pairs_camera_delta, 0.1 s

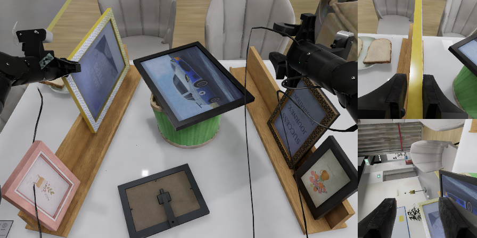R 222 -172 600, -27 -55 79, 0 82 58, 49. L -292 -140 712, 24 -26 94, 97 5 -23, 14. Camera 706, -1 -67 -75

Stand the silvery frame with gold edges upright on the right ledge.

R: position x=+0 y=+0 z=+0 rotation rx=+0.0 ry=+0.0 rz=+0.1 grip=-1 | L: position x=+0 y=+1 z=+2 rotation rx=-0.3 ry=+0.0 rz=+0.0 grip=-14
